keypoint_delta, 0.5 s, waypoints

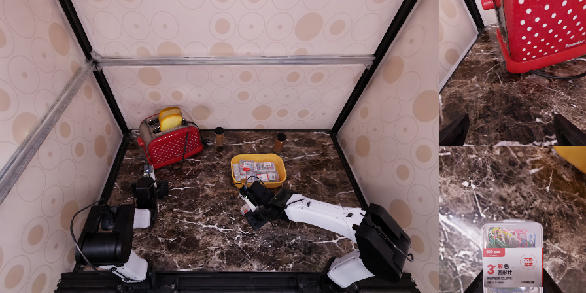R 137 826 345, -17 95 26, 81 -1 58, 49. L -287 820 496, -23 47 85, 97 14 18, 94. Camera 895, 0 76 65, 100 0 0

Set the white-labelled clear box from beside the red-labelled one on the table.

R494536501500496516484496504 L500500500
